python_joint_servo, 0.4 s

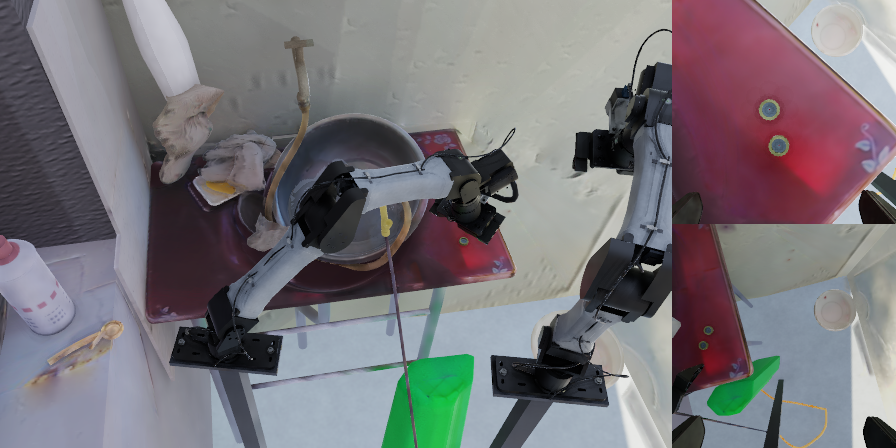R joints -14 78 98 -84 -7 -11, 278 -357 310, 46 1 -89, -1 -100 -2, 92. L joints -60 138 126 -57 -11 -25, 303 -156 90, 35 -21 -91, -54 -84 -1, 92. Camera -525 43 1087, 62 6 -78, 10 -99 0
right.servo_j([-0.238, 1.364, 1.718, -1.465, -0.121, -0.196])
right.gripper.move(0.092)
left.servo_j([-1.053, 2.404, 2.200, -0.995, -0.195, -0.441])
left.gripper.move(0.092)

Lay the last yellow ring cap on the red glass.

finish()
